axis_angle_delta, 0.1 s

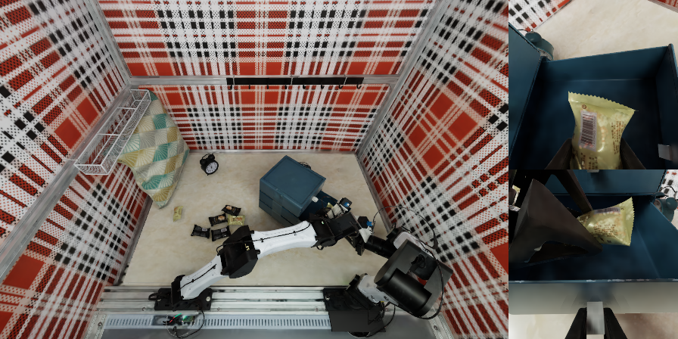R 218 -301 112, 61 70 -37, 75 -66 -1, 13. L 265 -234 143, 72 -28 -63, -56 -77 -29, 35. Camera -120 49 895, 64 0 -77, 0 -100 0

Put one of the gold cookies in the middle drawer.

right position: 0.0 0.0 0.0; rotation: -0.67 -0.73 0.15 0.1; gripper: 0.0
left position: 2.3 -0.7 -0.6; rotation: -0.52 -0.63 0.58 3.6; gripper: 3.3
